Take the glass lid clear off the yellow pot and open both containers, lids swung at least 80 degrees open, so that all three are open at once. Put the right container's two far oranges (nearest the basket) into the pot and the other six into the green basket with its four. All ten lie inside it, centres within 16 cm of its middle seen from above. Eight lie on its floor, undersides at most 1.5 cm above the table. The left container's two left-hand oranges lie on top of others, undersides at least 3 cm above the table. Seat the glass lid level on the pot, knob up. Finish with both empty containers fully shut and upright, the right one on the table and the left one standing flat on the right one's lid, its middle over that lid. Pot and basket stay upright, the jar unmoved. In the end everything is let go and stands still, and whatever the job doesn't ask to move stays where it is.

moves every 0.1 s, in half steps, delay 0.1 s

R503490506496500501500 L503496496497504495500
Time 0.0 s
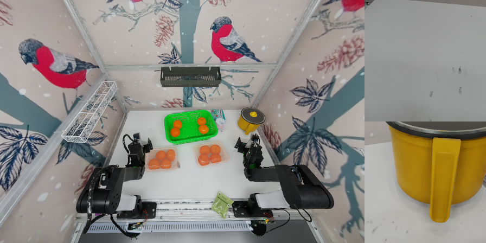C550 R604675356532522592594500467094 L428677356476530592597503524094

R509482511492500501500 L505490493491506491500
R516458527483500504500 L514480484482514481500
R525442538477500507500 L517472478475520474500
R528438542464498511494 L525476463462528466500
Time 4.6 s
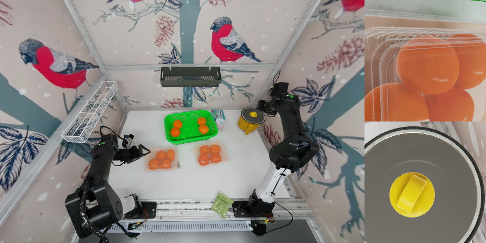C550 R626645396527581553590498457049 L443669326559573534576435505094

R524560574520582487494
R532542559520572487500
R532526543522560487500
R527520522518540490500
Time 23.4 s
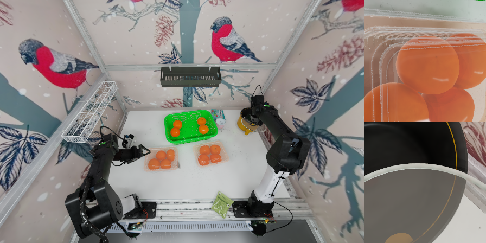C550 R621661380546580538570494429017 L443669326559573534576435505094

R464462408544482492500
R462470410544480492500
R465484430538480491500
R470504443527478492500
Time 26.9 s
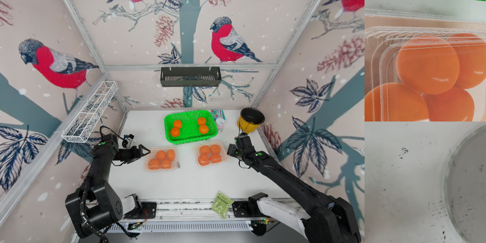C550 R573675339504582558596512476069 L443669326559573534576435505093

R348454489487480533507
R344452492487482533510
R341446494489482535507
R339442496491484537510
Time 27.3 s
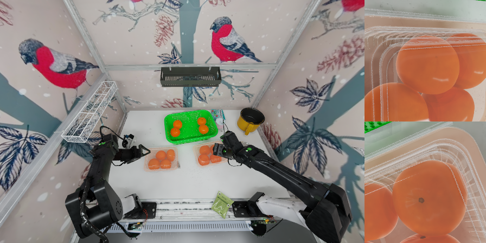C550 R547671335483586548596525490082 L443669326559573534576435505093

R339440496491484537507
R335440497489484537508
R333440497489484537505
R331442496489486537500
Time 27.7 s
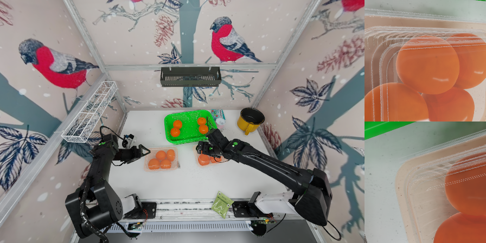C550 R522664333463585538592540499092 L443669326559573534576435505093

R329446494488486539500
R341456498489488537500
R352462501491490537500
R384482506494494531500
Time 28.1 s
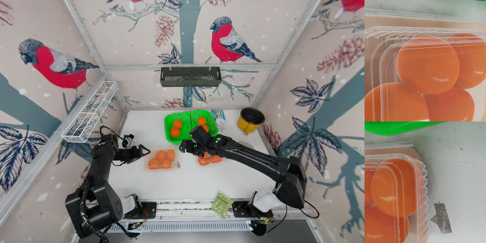C550 R498661330448582525585553503092 L443669326559573534576435505093

R406496509498496526500
R436514513503500521500
R453524518506502517500
R469514518508502513500
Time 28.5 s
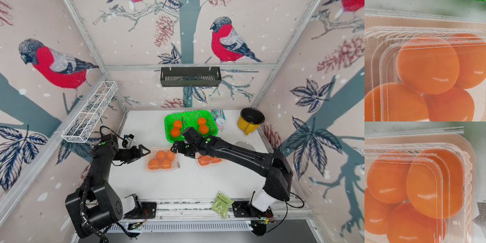C550 R489666329442579520581559503092 L443669326559573534576435505093

R475504517509504511500
R477490519509504509500
R477486519509504509500
R481486518509504507500
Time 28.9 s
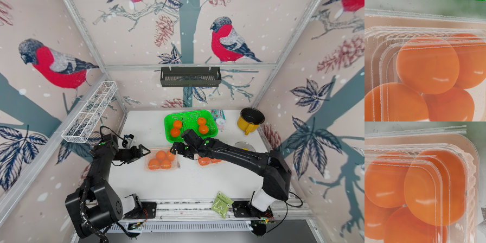C550 R489668329441578520580560503092 L443669326559573534576435505093

R481488518507504507500
R482488516507504507500
R484490516507504507500
R484490516507504505500
R484490516507504505500
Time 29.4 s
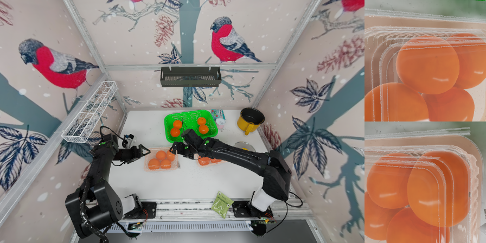C550 R488668329440577520579561503092 L443669326559573534576435505093

R484490516507504505500
R484490516507504505500
R484490514507504505500
R484490516507504505500
R484490516507504505500
R484490516507504505500
R484490516507504505500
R484490516507504505500
R486490514507502505500
R488490510505502505500
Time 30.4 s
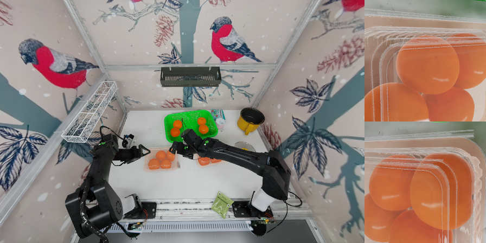C550 R487668330439577521579561503092 L443669326559573534576435505093

R493488509506502503500
R495490509
R497490508
R497490508
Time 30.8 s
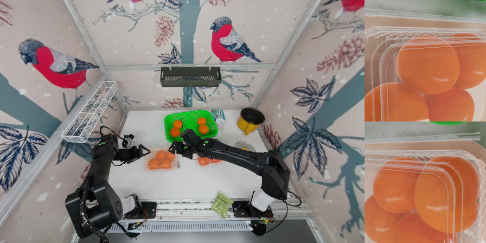C550 R487668330439576521578562503092 L443669326559573534576435505093

R497490508
R489508507 L501518504
R479526503504506501500 L505538507
R478546501502506500500 L505556507
R484560498 L505562509
R494562501 L502556512
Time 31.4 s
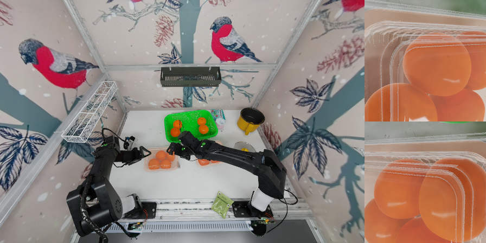C550 R483673329439576522578562503092 L443676325560573533575435507093

R497556506 L502550514506500503500
R487536506 L512536514506500503500
R475522505 L522524513506500503500
R469510502 L526512514506500503500
